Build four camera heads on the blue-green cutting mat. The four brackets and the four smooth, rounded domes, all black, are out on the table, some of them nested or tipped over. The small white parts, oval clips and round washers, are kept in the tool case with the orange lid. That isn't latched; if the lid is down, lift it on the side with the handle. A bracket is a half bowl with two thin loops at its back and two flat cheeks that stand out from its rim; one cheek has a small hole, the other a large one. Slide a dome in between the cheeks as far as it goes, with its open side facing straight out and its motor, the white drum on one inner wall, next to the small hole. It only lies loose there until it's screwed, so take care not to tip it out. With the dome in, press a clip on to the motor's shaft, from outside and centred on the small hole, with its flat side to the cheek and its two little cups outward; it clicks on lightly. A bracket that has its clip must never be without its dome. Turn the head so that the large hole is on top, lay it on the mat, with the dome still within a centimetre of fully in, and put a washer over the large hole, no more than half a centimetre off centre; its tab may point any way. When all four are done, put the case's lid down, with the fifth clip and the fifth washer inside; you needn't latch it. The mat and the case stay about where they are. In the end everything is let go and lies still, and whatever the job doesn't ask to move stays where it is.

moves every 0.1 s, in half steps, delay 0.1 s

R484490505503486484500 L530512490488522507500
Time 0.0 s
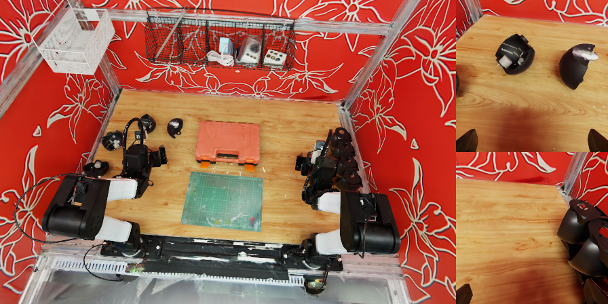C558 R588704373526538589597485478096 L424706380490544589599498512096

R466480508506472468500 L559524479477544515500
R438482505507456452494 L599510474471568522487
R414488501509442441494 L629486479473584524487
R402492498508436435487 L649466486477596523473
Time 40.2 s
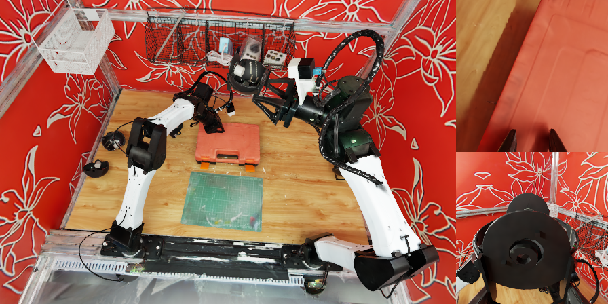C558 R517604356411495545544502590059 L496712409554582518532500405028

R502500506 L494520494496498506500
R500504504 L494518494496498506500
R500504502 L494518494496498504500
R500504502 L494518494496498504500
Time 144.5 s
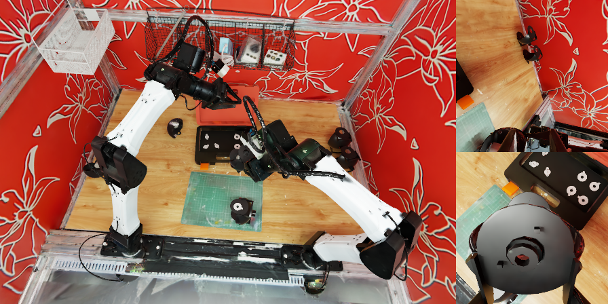C558 R520677343466587535578506562059 L509646382585553509552421467030

R514616493462536472490 L523652595567510548506
R512606495467530476490 L523648595569510548500
R512582495479520483490 L523644595569512548500
R512564495487514491490 L525640597567512548500
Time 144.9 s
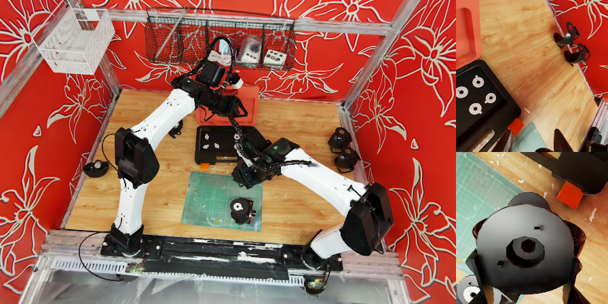C558 R521697341484597519587504549059 L515671393571567520564448444036

R510542497496510494490 L525640593565510546500
R506530502498506496490 L525642589561510545500
R502520504 L522632575550508537500
R504516504 L522620565542508530500
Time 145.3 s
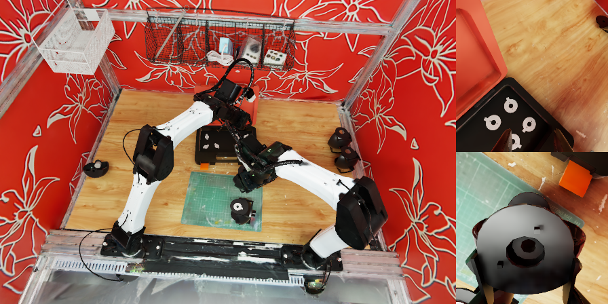C558 R522703340488598516589504545059 L522694403558574533567480429036

R506510502 L509596548529504522500
R506508502 L498574534521502515500
R506508500 L489552525513500509500
R508508500 L487538519508498506500
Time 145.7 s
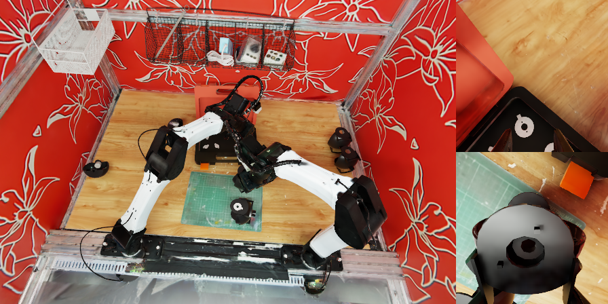C558 R522704340488598516589504545059 L526709407552575540565495424036

R508506500 L487530515504498506500
R506504500 L485528511502498506500
R504502500 L484526507500498506500
L484524507
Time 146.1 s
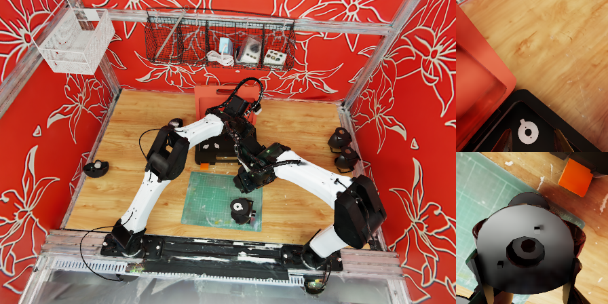C558 R522705340489598516589503545059 L526711409552574542565498424036

L484522505
L484524505500498506500
L484524505500498506500
L484520505
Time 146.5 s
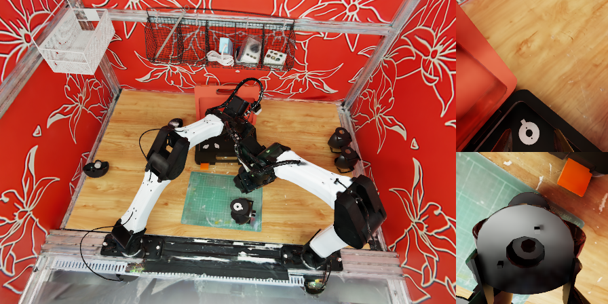C558 R523705340489598516590503544059 L526712409552574543565499424036

L488512505
L492504504
L496500502
hold
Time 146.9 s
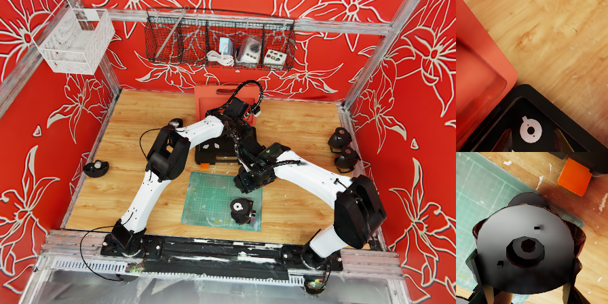C558 R523705340489598516590503544059 L525714408550575543565500424036

hold
R504504494492500496490 L500504504
R507508488484500493490 L502510506502500496500
R502512494477500489490 L500526506
R492506506475500489490 L498542504500500498500
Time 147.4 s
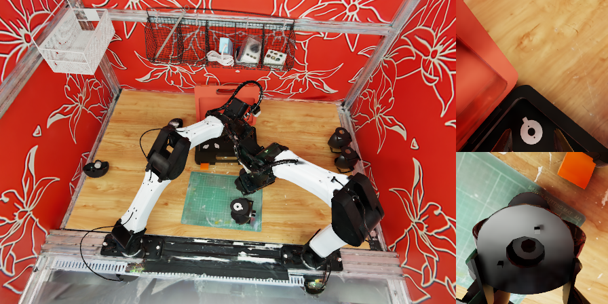C558 R524707339493599511590501544059 L525715409550575543565500424036

R485504515482500495490 L498544504
R485504513486498497490 L498540504
R490508503490498501490 L500528504
R494508498492496500490 L500520504500500498500
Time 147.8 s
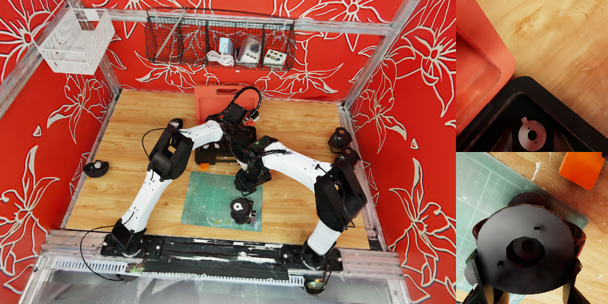C558 R523710341499600503591500542059 L524722408550576543565500424036

R494504496494496502490 L502514504
R496504496496496502490 L500514502
R496504496496496502490 L500510502
R496504496496496502490 L500508500
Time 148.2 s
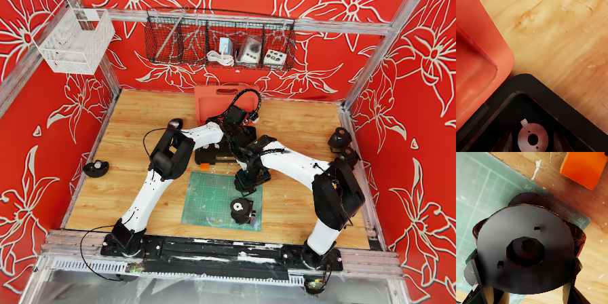C558 R523711341499600502591500542059 L524725409550575543565500424036

R496504494494496502490
R496504494494496502490
R496504494494496502521 L500504500
R496504494496498502521 L498504500
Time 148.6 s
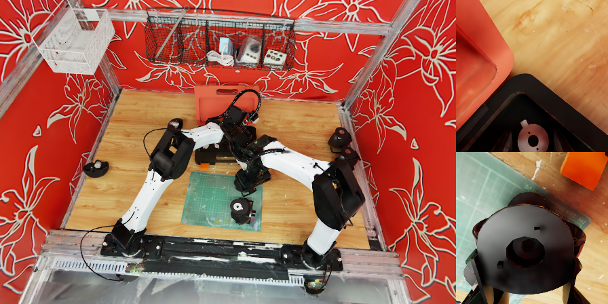C558 R523711341499600501590500543061 L524725409550575543565500424036

R498502494496498500515
R504496494498500498500 L498504498
R508482494498500496500 L500502498498500500485
R511470489496500494500 L500502498498500500485
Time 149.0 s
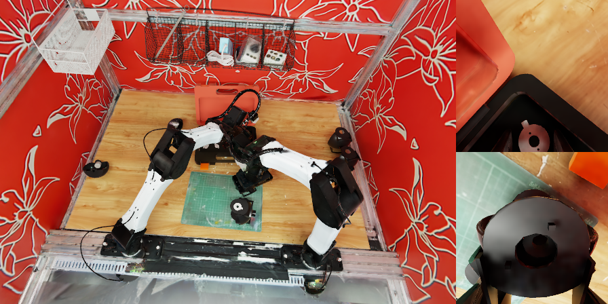C558 R523712340499600499590502544078 L524725409550575543565500424033

R510444495498498498500 L498502498496500500492
R504422502502494500500 L498502496
R523414513506492502500 L498498496
R543412520510490503500 L496494494496500504500
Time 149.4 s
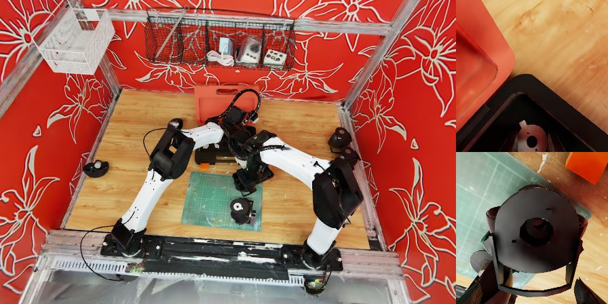C558 R523706340499600497589502545078 L524725409551575543565499424026

R595430523510496501500 L496480492494500504506
R630444527510500501500 L496466492494500504500
R652460528510502501500 L497446490496504504500
R658474523508500500500 L501426490498508504500
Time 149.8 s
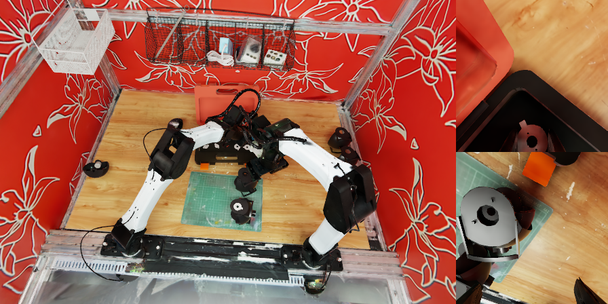C558 R536697347496600501590503543078 L524725408549577541565499424026

R653480521508498498500 L504410472500524506500
R650478524510498499500 L510396457502540506500
R648476524512498499500 L507386419502564508500
R648476526512498499500 L508370389502584508500
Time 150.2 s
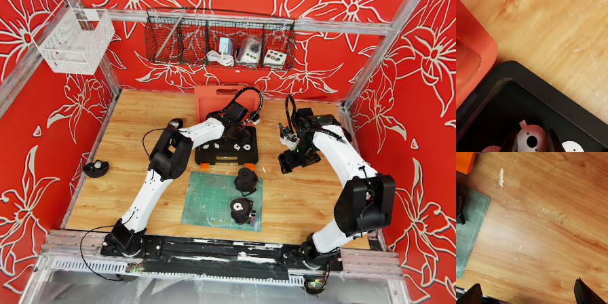C558 R563695352496600504593502536078 L523722404548582532557498418026

R644472530512498499500 L506356363504598502500
R642468536514500501500 L505354347504608496500
R640474538510500501500 L501364334503612488500
R638478534508502502500 L498380322501614484500
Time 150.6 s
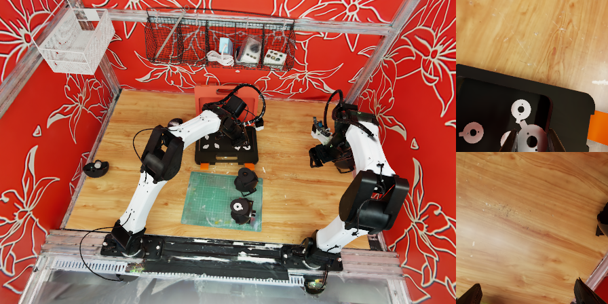C558 R589692357496599509596501529078 L522709388554584508518498402026

R636478534508502502500 L492396322499606478500
R636478534508504502500 L482410323495600476500
R624480535510506499500 L477430343493582476500
R612486534510506497500 L478442365493566476500
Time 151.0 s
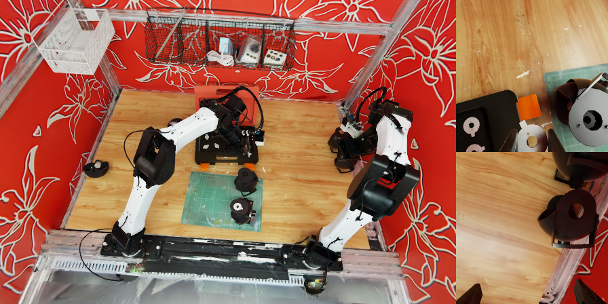C558 R615691364496599514598501522078 L520699366557580479470497405026

R567500522506504500500 L482462399495546480500
R533512514 L490474426497532484500
R502518506 L495478452497520488500
R496516504 L500478466499512490500
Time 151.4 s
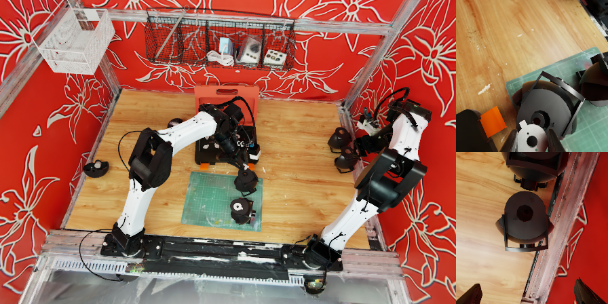C558 R627692367497599516598500518078 L517700355555576464451495413026

R494514502 L504472472499508490500
R496506502 L505470474499508490500
R498498504 L507462478501506490500
R496496504 L507460478501506490500
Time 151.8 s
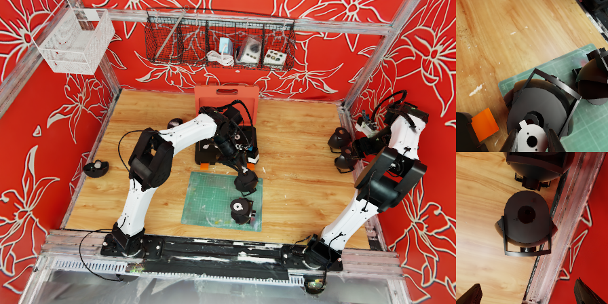C558 R627695367496599515598501519078 L516702353554575463449494414026

R496496502 L507460478501506490500
R496496500 L507460478501506490500
R496494500 L507462482502506492500
R496492502 L503470486500504494500
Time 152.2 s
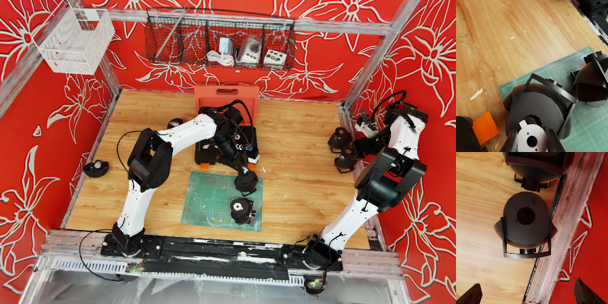C558 R627695367496599515598501519078 L517700352556574462448496415026

R496490502 L500486492
R498490500 L498498498
R498490500
R498492500
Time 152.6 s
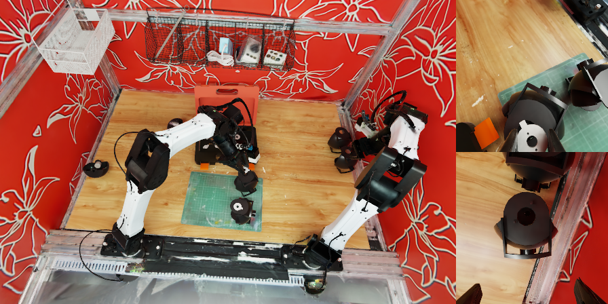C558 R627695367496599516598501519078 L517697350557573461446497416026

R498492500
R498496500 L500500504
L502502504
L500502504
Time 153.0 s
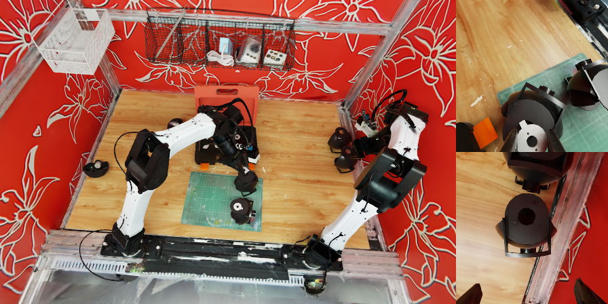C558 R627694367497599517598500519078 L517697350557573461446497416026

L500502504
L500504504
L500504502
L500506502
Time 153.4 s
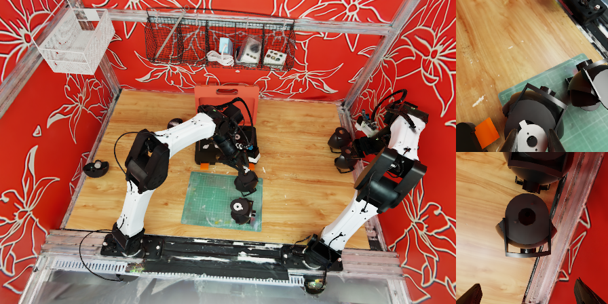C558 R626694367497599517598500519078 L517696350557573461446497416026

L500506502
R504510508502500500500 L502510504
R507520518506500500500 L504516506
R505538518506500500500 L508526508
R503554516 L511538509
R503556514 L509542510
R503548518 L506540506
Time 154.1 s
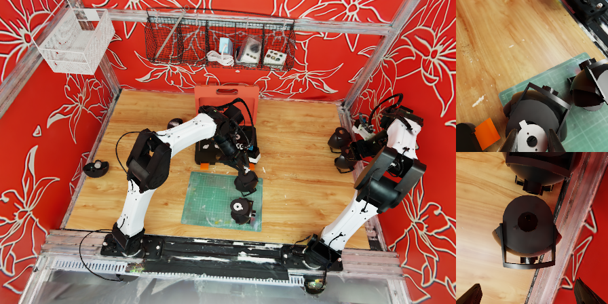C558 R626700368496598517598501520078 L518698351557573461446497416026

R507540520 L502534502
R505540518504500500500 L498532498
R505536514 L498530496
R503532510 L498526496
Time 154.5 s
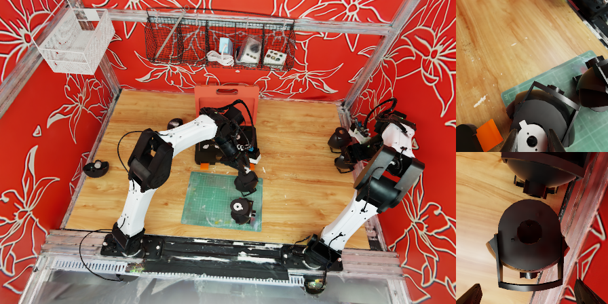C558 R626706369496598519598500520078 L519700352558572462446498416026

R502528508 L498524496
R502524506 L496524496
R502520506 L496524494496500504500
R502518504 L498520496
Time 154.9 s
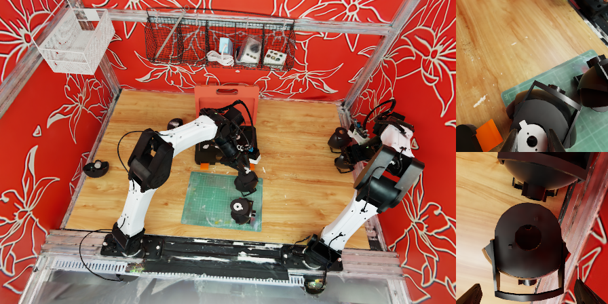C558 R626707369497598520598499520078 L519701352558572462446498416026

R500520504 L498514498
R500518502 L500508498
R500518502494500502470
R500516500494500502470
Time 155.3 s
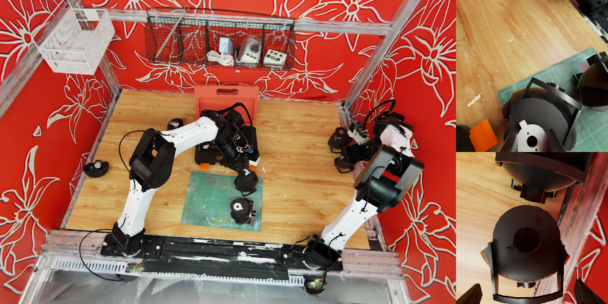C558 R626708370497598520598499520072 L518703352557573461446497416026

R500508500496500502484
R502506500498500502491
R500506500498500502491
R500506500498500500491
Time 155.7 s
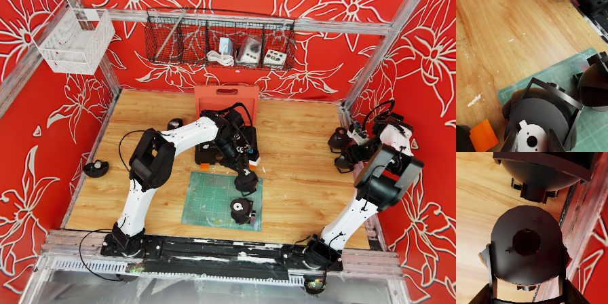C558 R626709370496598519598500520058 L518703352557573461446497416026

R500506498
R498506496496500502490
R496500492
R493494490494500504490
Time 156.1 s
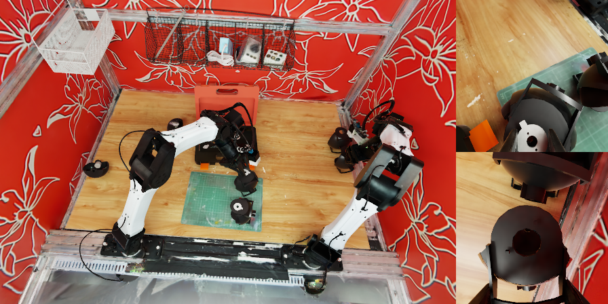C558 R626709370496598519598500520058 L519703351557573461446497416026

R493476488494500502490
R496456492
R496440492
R498426494502500498490
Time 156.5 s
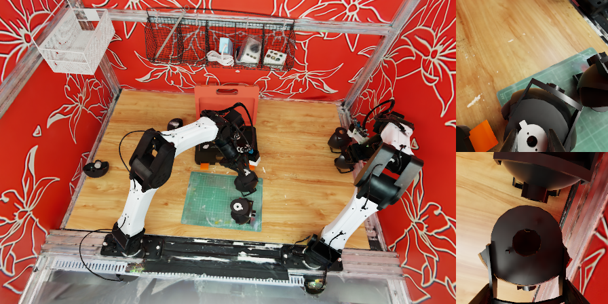C558 R626707370494599516598503520058 L519703351557573461446497416026

R500428496
R498436494
R498442494504500498490
R500450496
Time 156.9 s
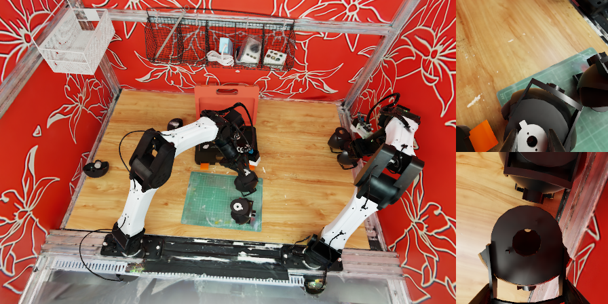C558 R626700371494598516598502520058 L519703351557573461446497416026

R500460496
R500464496504500496490
R500470496504500496490
R500474496
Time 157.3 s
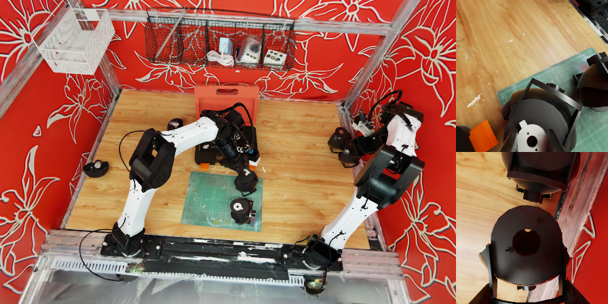C558 R626698370494598516598502520058 L519703351557573461446497416026

R502474498506500496490
R502474498506500496490
R502474498506500496490
R502474498506500496490
R502474498506500496490
R502478500506500496490
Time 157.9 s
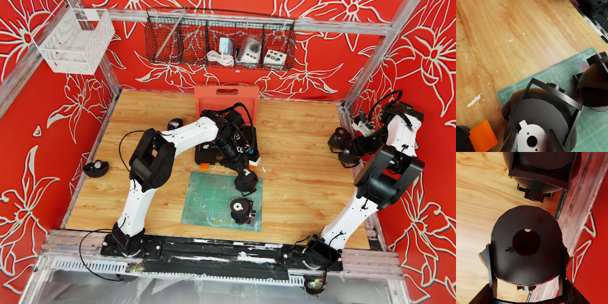C558 R626697370494598517598502520058 L518703351557573461446497416026

R502486500
R502496500
hold
R502504500
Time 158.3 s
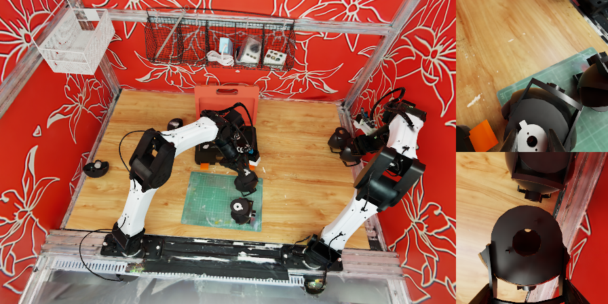C558 R626694370496598519598500520058 L518703351556573461446497416026

R502504500
R502504500
R502504500
R502504500
R502504500
R502504500
hold
L498500500
L498500500498500500500
L496496496496498502514
L494490496494498504510
L490468497496492506505
L486446501496486506500
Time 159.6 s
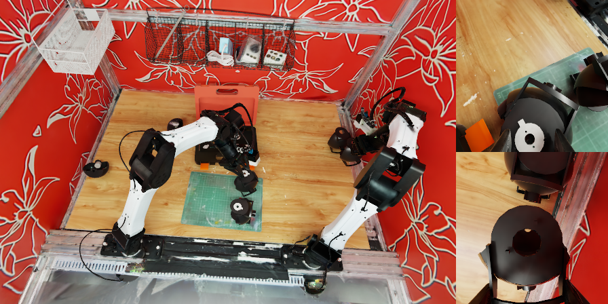C558 R626694370496598519598500520058 L518703351555573460447494415037

L449428485495474512500
L416408469495464514500
L377396453495456518500
L357402452495450520500
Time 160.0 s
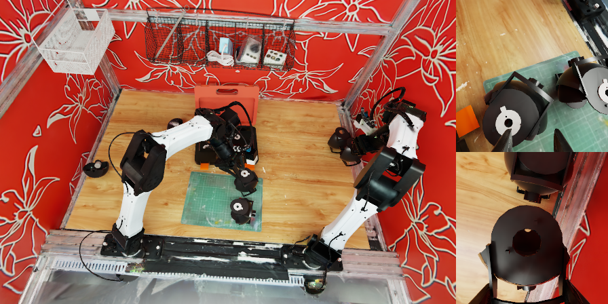C558 R626694370496598519598500520058 L511696346554575462457486411036

L344436469491442527500
L337468479488438531500
L331492495484432535500
L328502504484430535500
